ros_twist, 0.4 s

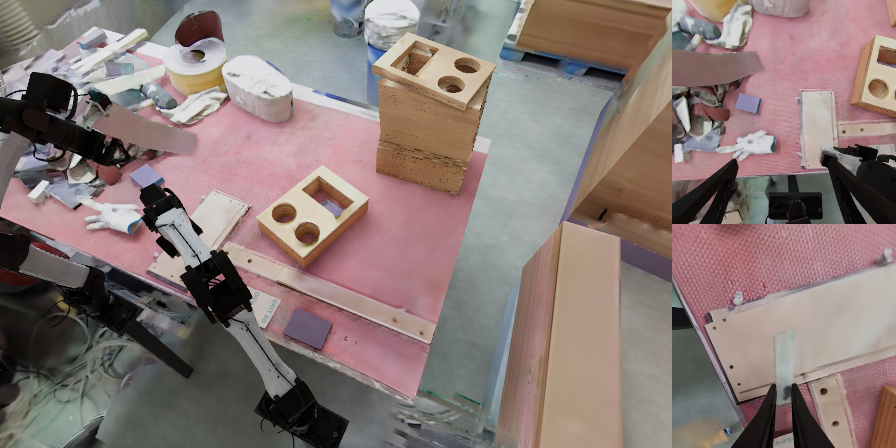R 226 176 67, 13 23 -97, 96 -26 6, 17. L 280 355 308, 51 0 -86, 0 -100 0, 95. Camera -90 -443 1016, 50 25 -83, 45 -90 0

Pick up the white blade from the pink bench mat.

right_twist: {linear: {x: -0.001, y: -0.003, z: -0.035}, angular: {x: 0.00, y: 0.00, z: -0.01}}
right_gripper: {position: 0.000}
left_twist: {linear: {x: 0.000, y: 0.000, z: 0.000}, angular: {x: 0.00, y: 0.00, z: 0.00}}
left_gripper: {position: 0.095}
